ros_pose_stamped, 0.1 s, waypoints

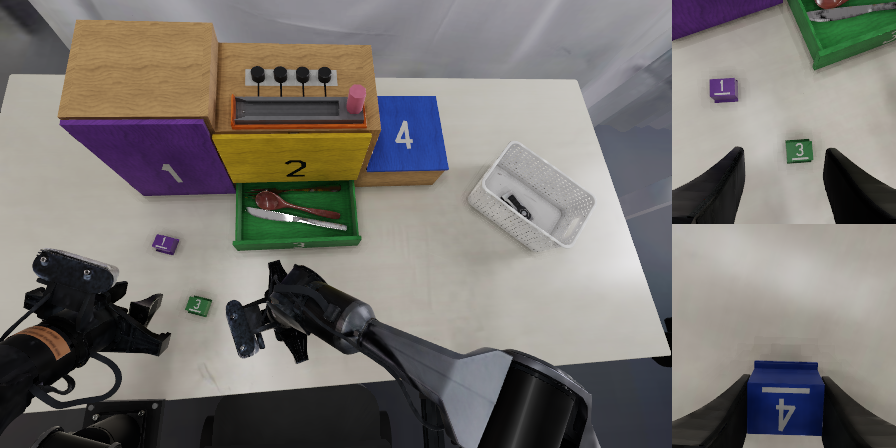R 180 31 55, -5 14 -99, 96 27 -1, 35. L 207 217 210, 46 -18 -87, -37 -93 0, 43. Camera 150 -6 707, 29 -10 -95, -5 -99 9
right_pose: {position: {x: 0.1802, y: 0.0306, z: 0.0547}, orientation: {x: -0.603, y: -0.794, z: -0.039, w: 0.063}}
right_gripper: {position: 0.0355}
left_pose: {position: {x: 0.2073, y: 0.2172, z: 0.2102}, orientation: {x: 0.949, y: -0.182, z: 0.253, w: 0.047}}
left_gripper: {position: 0.0435}

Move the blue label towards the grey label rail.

right_pose: {position: {x: 0.1601, y: 0.0699, z: 0.0481}, orientation: {x: -0.497, y: -0.864, z: -0.040, w: 0.072}}
right_gripper: {position: 0.0000}
left_pose: {position: {x: 0.2075, y: 0.2179, z: 0.2099}, orientation: {x: 0.947, y: -0.187, z: 0.255, w: 0.048}}
left_gripper: {position: 0.0437}
